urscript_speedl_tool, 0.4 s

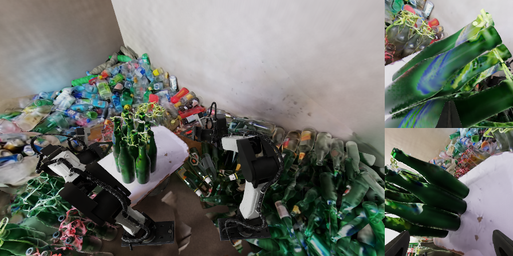R -26 664 507, -96 22 18, 28 82 49, 93. L -352 597 403, 45 34 83, 74 -66 -13, 0. Camera 827, 1 77 64, 100 -1 0

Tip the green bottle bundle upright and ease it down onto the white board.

speedl(in_tool([-0.002, 0.000, 0.001, -0.01, 0.00, -0.01]), a=5) # right
rq_move(0) # right
speedl(in_tool([0.028, -0.074, -0.048, 0.27, 0.04, 0.16]), a=5) # left
rq_move(255) # left
